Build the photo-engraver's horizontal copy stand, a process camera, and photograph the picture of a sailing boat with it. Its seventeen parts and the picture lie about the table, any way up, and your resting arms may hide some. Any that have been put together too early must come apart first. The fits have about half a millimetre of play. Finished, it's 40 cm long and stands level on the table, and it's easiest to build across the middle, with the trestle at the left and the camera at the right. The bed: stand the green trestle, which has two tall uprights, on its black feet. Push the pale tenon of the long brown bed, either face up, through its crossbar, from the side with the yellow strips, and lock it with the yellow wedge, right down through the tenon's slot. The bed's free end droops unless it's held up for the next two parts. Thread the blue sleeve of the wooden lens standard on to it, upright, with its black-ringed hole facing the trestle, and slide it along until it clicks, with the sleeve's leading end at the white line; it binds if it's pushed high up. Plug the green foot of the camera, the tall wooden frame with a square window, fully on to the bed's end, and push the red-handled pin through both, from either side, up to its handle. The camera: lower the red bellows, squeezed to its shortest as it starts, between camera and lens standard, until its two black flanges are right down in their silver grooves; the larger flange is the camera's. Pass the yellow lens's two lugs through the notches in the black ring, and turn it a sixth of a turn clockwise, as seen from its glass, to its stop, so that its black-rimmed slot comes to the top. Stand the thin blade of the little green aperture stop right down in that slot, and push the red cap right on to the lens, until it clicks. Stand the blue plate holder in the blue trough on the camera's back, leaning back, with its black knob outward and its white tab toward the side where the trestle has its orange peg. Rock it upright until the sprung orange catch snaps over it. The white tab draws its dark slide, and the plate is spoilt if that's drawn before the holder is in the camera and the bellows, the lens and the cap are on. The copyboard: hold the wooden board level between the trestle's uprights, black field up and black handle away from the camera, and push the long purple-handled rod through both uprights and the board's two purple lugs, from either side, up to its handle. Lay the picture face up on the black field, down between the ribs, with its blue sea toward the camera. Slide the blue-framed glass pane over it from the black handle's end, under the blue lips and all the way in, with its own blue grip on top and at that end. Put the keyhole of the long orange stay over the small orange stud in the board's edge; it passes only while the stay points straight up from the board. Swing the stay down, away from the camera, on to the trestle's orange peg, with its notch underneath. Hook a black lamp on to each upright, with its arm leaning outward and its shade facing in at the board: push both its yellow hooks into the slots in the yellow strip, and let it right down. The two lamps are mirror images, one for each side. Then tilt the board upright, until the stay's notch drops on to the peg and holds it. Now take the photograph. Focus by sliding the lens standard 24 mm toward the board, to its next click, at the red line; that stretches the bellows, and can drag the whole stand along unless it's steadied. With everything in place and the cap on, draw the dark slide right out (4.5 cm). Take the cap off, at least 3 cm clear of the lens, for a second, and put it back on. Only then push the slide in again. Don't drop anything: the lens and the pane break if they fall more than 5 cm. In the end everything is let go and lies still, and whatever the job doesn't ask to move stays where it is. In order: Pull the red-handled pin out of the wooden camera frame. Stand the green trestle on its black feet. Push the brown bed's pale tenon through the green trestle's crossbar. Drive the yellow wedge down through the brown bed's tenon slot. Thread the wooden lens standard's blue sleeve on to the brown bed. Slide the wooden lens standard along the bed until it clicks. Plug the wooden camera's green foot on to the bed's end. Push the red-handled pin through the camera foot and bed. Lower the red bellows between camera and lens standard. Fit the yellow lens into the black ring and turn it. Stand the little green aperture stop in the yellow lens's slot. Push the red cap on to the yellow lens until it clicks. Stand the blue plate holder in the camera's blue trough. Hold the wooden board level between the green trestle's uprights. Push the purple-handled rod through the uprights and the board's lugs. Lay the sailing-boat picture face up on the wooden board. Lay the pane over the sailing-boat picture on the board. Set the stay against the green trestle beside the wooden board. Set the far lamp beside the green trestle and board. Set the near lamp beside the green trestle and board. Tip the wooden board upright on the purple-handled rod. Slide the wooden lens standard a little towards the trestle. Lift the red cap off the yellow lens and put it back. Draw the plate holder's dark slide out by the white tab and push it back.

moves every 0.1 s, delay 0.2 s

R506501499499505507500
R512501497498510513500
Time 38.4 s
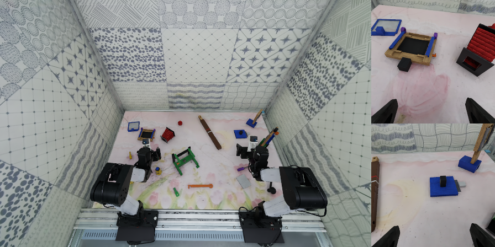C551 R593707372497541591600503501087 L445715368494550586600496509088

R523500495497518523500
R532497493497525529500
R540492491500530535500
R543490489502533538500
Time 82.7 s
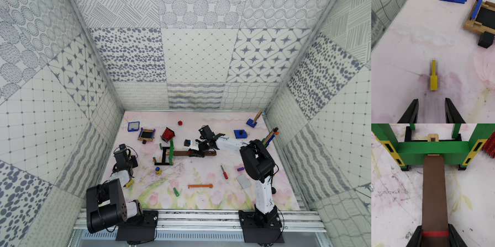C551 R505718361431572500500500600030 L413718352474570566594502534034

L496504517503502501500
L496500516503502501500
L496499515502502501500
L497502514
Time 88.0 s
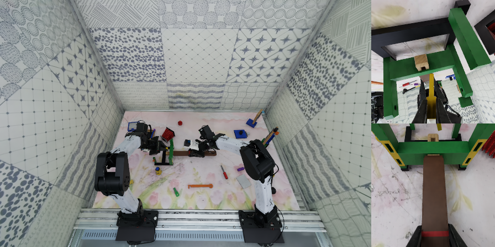C551 R505718361431572500500500600030 L471702362568571517501475597011

L504503492496501498490
L504503493497501498490
L502503495
L501502496
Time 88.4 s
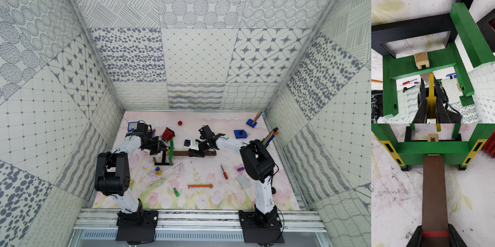C551 R505718361431572500500500600030 L473702361570570516501476597011

L500501498
hold
hold
hold
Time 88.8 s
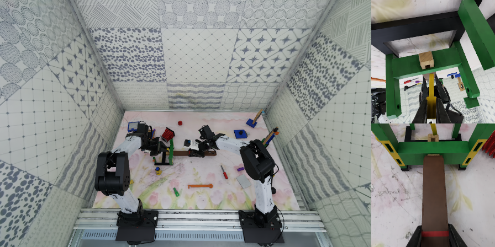C551 R505718361431572500500500600030 L473702360570569515501478598011

hold
L500501501
L500502501501500499490
L500503501
L500504501502501498490
L500504502
L499504502502501498490
L499502503
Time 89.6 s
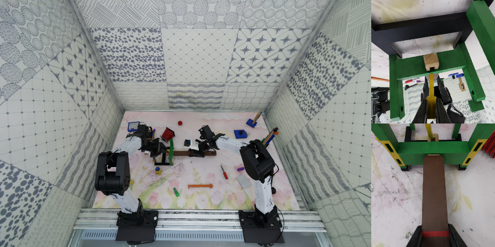C551 R505718361431572500500500600030 L473704359571569513501480598011

L499500504
L499501503
L499501503
L499501503
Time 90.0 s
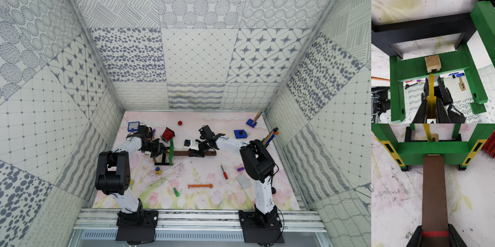C551 R505718361431572500500500600030 L473704358572568513501480598011

L499501502
L499500502
hold
hold
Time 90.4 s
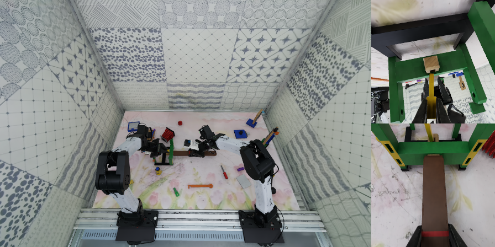C551 R505718361431572500500501600030 L473705359573567514502478598011

hold
L500499497496501500490
L501499494492501499490
L500497495487501499490
L500495495482500499490
L500494496479500499490
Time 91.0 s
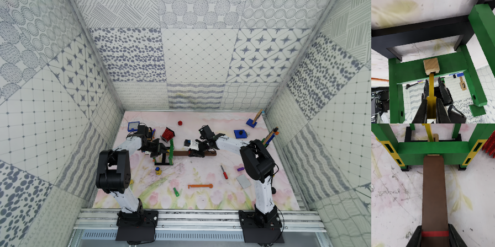C551 R505718361431572500500501600030 L473705359573568511503482598011

L501494497478500499490
L501494498479500499490
L500494498480500499490
L500494496485500499490
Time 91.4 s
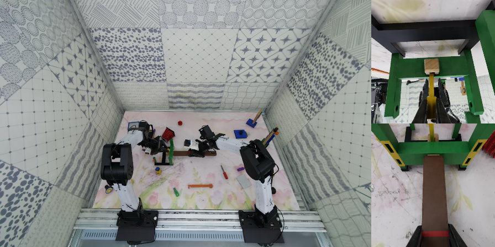C551 R505718361431572500500501600030 L473705361573569498503499600011

L501494496488499499490
L501494498490499499490
L500495499491499499490
L500496500494499499490
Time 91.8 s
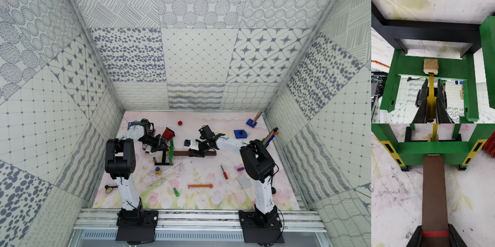C551 R505718361431572500500501600030 L473705362573568492504509600011

L501496499496499499490
L501496498497500500490
L501496498497499500490
L501496498497499500490
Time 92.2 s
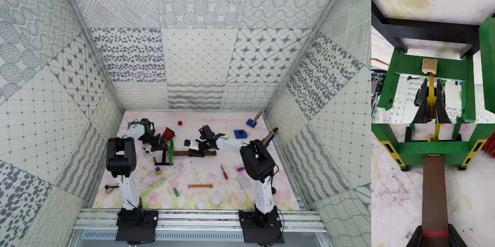C551 R505718361431572500500501600030 L473705363573568490503511599011

L501495498497499500490
L501496498497499500490
L501496498497499500490
L500497498
L500498498
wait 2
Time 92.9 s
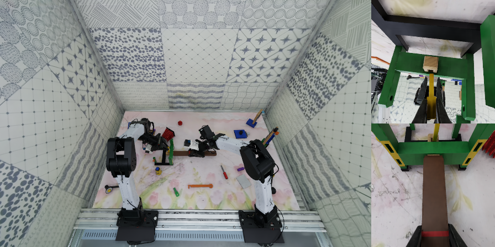C551 R505718361431572500500501600030 L473704363573568489503513599011

hold
hold
hold
L501500501500500498490
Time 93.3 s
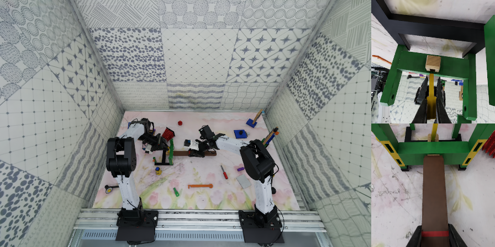C551 R505718361431572500500501600030 L473704363573567489502514599011

L501501501500500496490
L501503500500500497490
L499504500
L498504499
L498505499
L498505499
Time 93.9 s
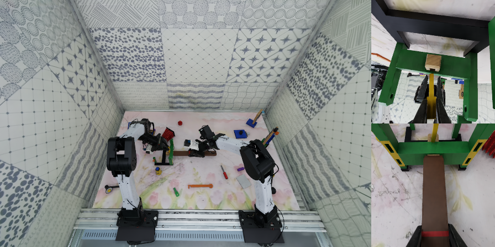C551 R505718361431572500500501600030 L474704363575565488503515599011

L497506500500500500490
L497506501
L497506501
L497506503503500500490
L497506503505500501490
L497507504507500501490
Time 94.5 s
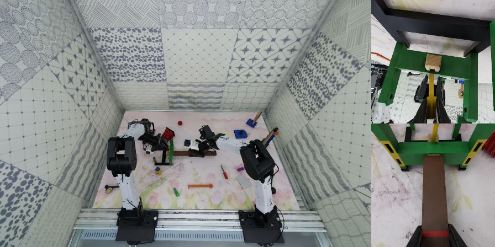C551 R505718361431572500500501600030 L474704363575565488502515599011

L497508503509500501490
L496509500510500502490
L495510497510501504490
L495510496509501505490
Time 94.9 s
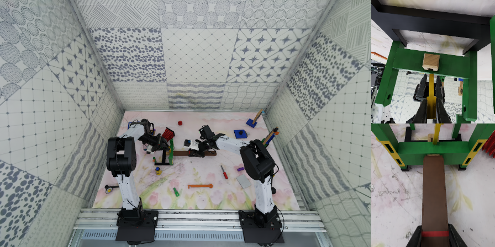C551 R505718361431572500500501600030 L475704363578563491502511599011

L495510497506501505490
L495510497504501505490
L495510497503501505490
L495510497503501505490
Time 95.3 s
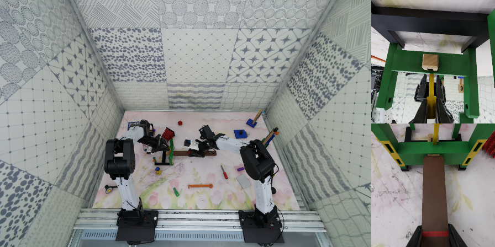C551 R505718361431572500500501600030 L475704363578563495502507600011

L495510497503501505490
L494510498503501505490
L495509498502501505490
L495509498502501505490
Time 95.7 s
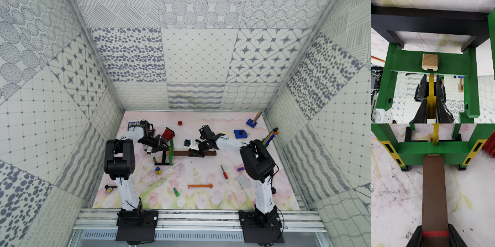C551 R505718361431572500500501600030 L475704362578562495502505600011

L495509498502501505490
L495509498501501505490
L495509498501501504490
L495509498501501505490
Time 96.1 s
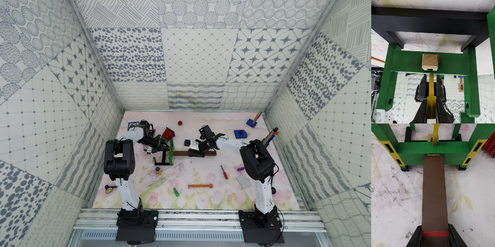C551 R505718361431572500500501600030 L475704362578562496502505600011

L497505499500500503490
L498501499499500502490
L499498500499500501490
L500496500499500500490
L499496500498500502490
L497497500496500505490
L496497500494501507490
L495497501493501507490
L495498500492500507490
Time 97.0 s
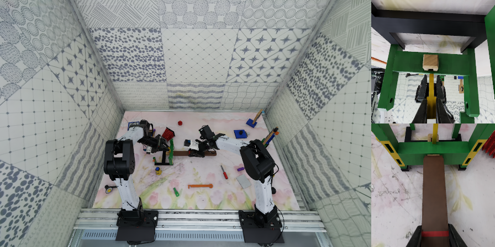C551 R505718361431572500500501600030 L474704363575565495502506600011

L496499497491501507490
L499499496492500504490
L501499497494500502490
L502499496496500501490
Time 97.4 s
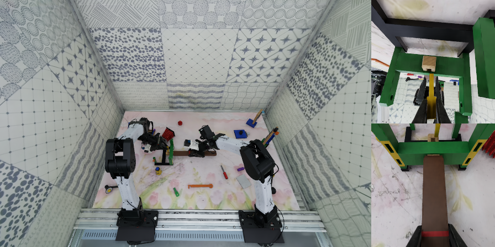C551 R505718361431572500500501600030 L472704364571570491502510599011

L502498498497500500490
L502498499
L502498500
L502498500
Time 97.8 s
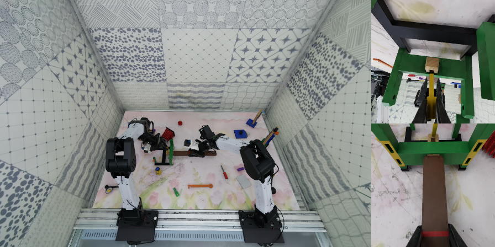C551 R505718361431572500500501600030 L472704363570571489502513599011

L502498500
L501498500
hold
hold
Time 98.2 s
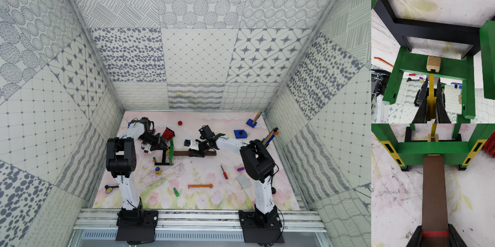C551 R505718361431572500500501600030 L472704363570571488502514599011

hold
L501500501
L502501501
L503502501
L503502501
L503503501
L503504501
L502504501
L502504500
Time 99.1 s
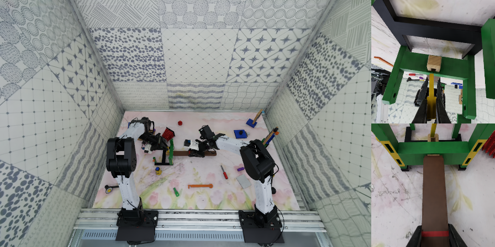C551 R505718361431572500500501600030 L473704363570571488502515599011

L502504500
L502503500
L502503499
L501503499
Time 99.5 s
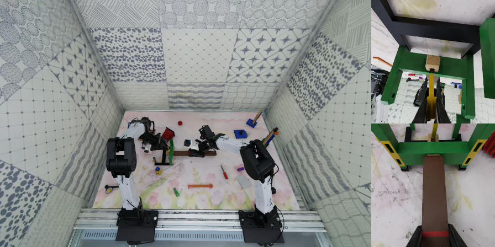C551 R505718361431572500500501600030 L473704363570571489502514599011

L501503498
L500502499
hold
hold
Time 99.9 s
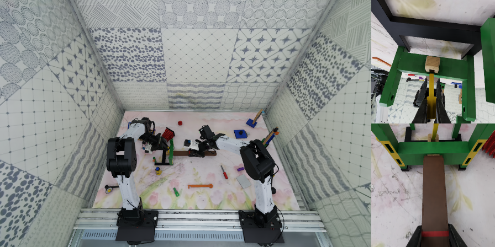C551 R505718361431572500500501600030 L473705363570570489502514599011

hold
L500501499
hold
L500501499
L500501499
L500502499
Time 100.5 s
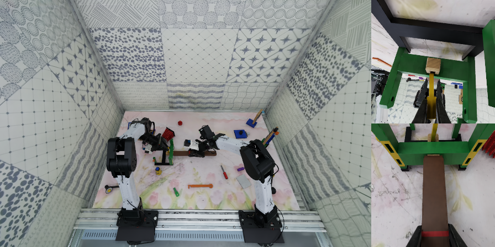C551 R505718361431572500500501600030 L473705363570570489502514599011

hold
L500501501
hold
L500501502
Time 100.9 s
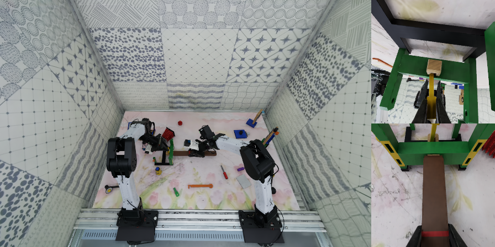C551 R505718361431572500500501600030 L473705362570570489502514599011

L500502502
L500502503
L500502503
L500502502501500501490
L499503501502500501490
L499503501
L499502501
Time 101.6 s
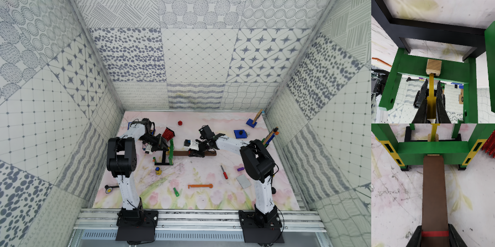C551 R505718361431572500500501600030 L473706363571570489502514599011

hold
hold
hold
L500500502505500500490
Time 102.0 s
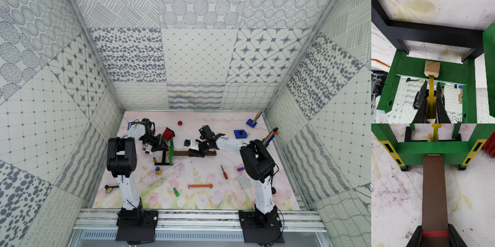C551 R505718361431572500500501600030 L473706363571570489502513599011

L500500505509500499490
L501499504511500499490
L501499503512500499490
L501499502512500499490
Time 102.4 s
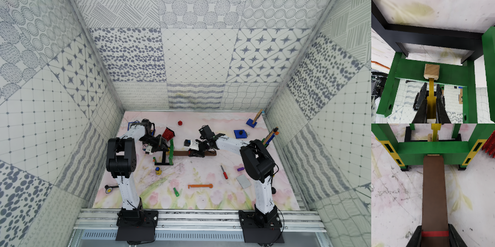C551 R505718361431572500500501600030 L473707362571570492501510600011

L501499501511500499490
L501499501508500499490
L501499500506501499490
R498497501501500501490 L501501500503501499490
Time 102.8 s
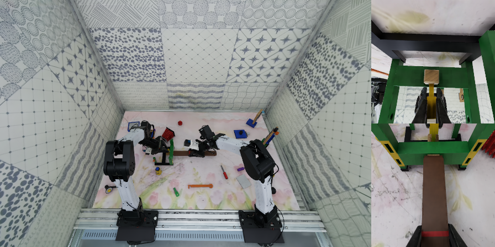C551 R505718362431572500500501600030 L473709362571571498501501600011

R497494502 L501504499
R494486504503499504490 L500509497500501500490
R492479507505499505490 L499514495498501501490
R492478507505499505490 L499512495
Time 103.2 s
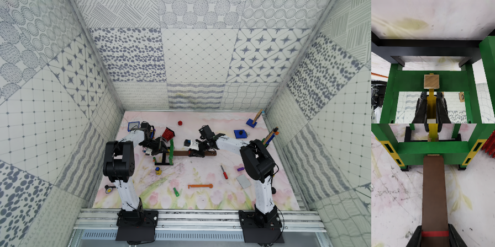C551 R505718362431572500500501600030 L473711361571571500501500600011

R492479507505499505490 L500513495
R493479507505499505490 L500512495
R492479507505499505490 L500511494
R492479507505499505490 L500513494497501500490
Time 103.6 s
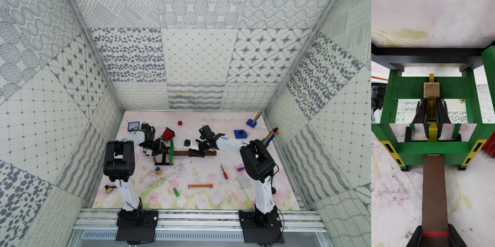C551 R505718362431572500500500600030 L473712361571571500501500600011

R493480507505499505490 L500513494497501500490
R493480507504499505490 L500512494497501501490
R494485505504500504490 L500510495
R496489504503500503490 L500509496498501501490
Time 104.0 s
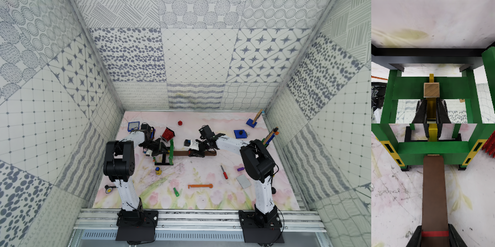C551 R505718362431573500500501600030 L473712361571570500501499600011

R497492503502500502490 L501507496
R497493503 L501507497499501500490
R498496502 L501505498
R499498501501500501490 L501504498
R499501500500500500490 L501502499500501500490
R500503499 L501501500
R500502499
R500502499
R500502499
R500502499
R500502500
R500502499
R500502499
R500502499
R500502499
R500502499
R500502499
R500502499
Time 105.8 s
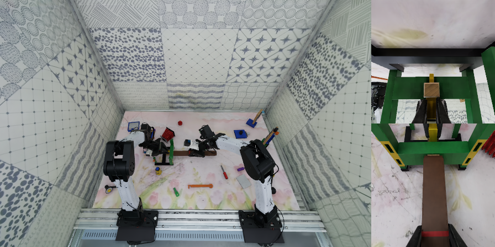C551 R505717362431573500500500600030 L473712361571570500501499600011

R500502499
R500502499
hold
hold
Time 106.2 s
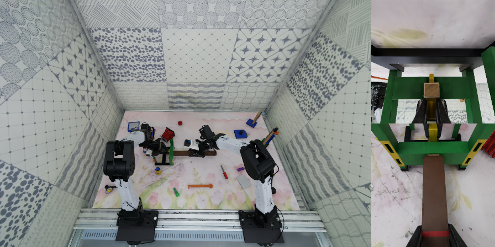C551 R505718362431572500500500600030 L473712361571570500501499600011

hold
R501501499 L500500500
R502500499 L499499499
L499498499
R502500499 L498498499
R501501499500500501490 L498498500
R500503500500500502490 L498498499
R499504500500500504490 L499498499
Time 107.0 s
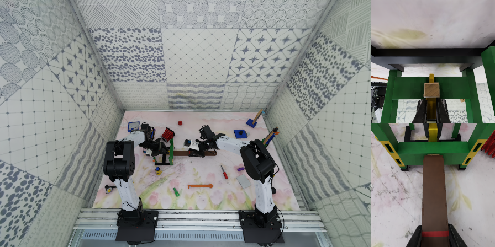C551 R505718362431572500500500600030 L473712361571570500502499600011

R499504500499500504490 L498498499
R499505500499500505490 L498498499
R499505500499500505490 L499499499
R499504500499500504490
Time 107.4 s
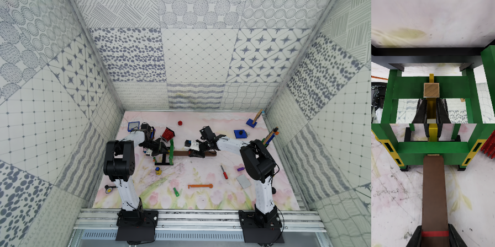C551 R505718362429570501500499600030 L473712362572570500502499600011

R499503500499499503490 L498499499
R499502500499499502514 L498500499500499501514
R499502500499499502514 L498500499500499501514
R499502500499499502512 L498500499500499501512
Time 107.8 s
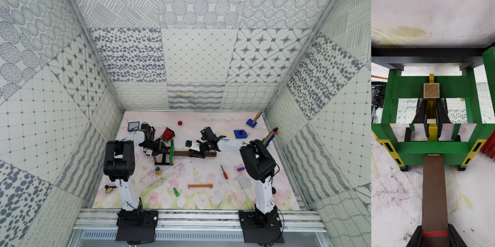C551 R505719362427569501501499600030 L473712362572570500502499600012

R505510497496501497500 L498499501
R508514495495502494500 L499498502
R509515495495502494500 L499498502
R515508495495501494500 L494492496500502500500
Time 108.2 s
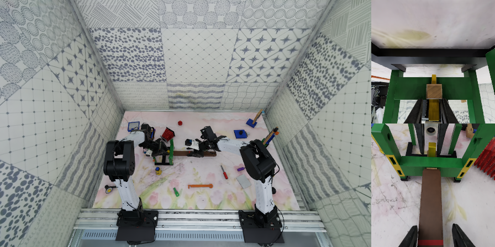C551 R502716363422563502498495600042 L473713361571570499502500600024

R521500495496501495500 L488486491499504500500
R535492506496508492500 L483474492507512501500
R547484517497514489500 L479462496516519501500
R554485539499527486500 L488459499526529502500
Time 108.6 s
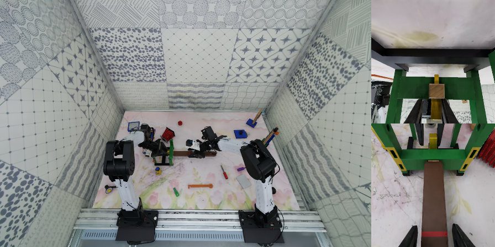C551 R507716362425566500500500600042 L471711359571570496505501600024

R556492556499537484500 L498461500533537502500
R556496564500543485500 L507466497536542502500
R557494566501546486500 L511469495536544502500
R561491563502547489500 L514470495537545502500
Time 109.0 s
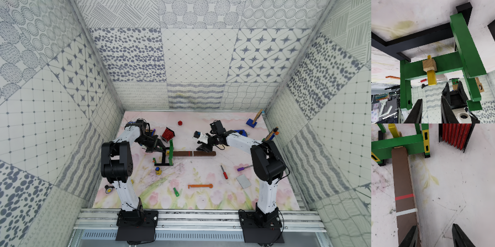C551 R522711376435573521529499596042 L468701360569573495532476592024

R564485563504548491500 L514469498538544501500
R568480560505548493491 L515472502540543501500
R570476557507549494491 L517475506542542500500
R572472552509549496495 L520480510543542500500
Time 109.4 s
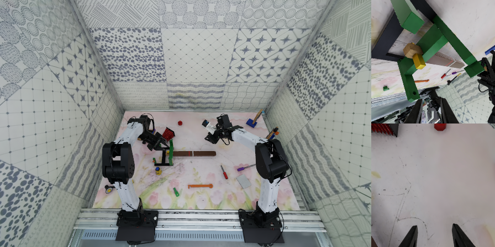C551 R540708393457578545567494574038 L473694358565575491565451559024

R574471547510549497500 L523483515545541499500
R577468542512548498500 L526484518546540499528
R579463539514548499500 L528484520548540498528
R581460534516548500500 L529482520548540498515
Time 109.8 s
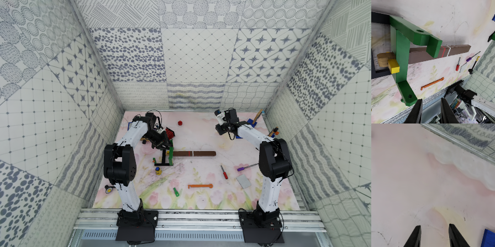C551 R561701406484576563592489538034 L480692358563577492578438511037

R582457529517549500500 L530482519549540498500
R582456524519548501500 L531481518548539498500
R583455520521548502500 L532480517548539498500
R585468516521546502500 L533480516549539498500
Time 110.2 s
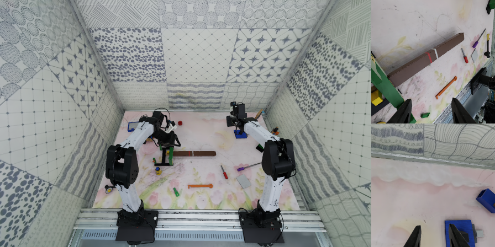C551 R583691415513567573599488493034 L489690359562578497571442459052

R587479515520545503500 L534480515549539498500
R579492512517539502500 L535483515549540497500
R570502510514534501500 L537487515550540497500
R551508505509525500500 L533514514543538497500
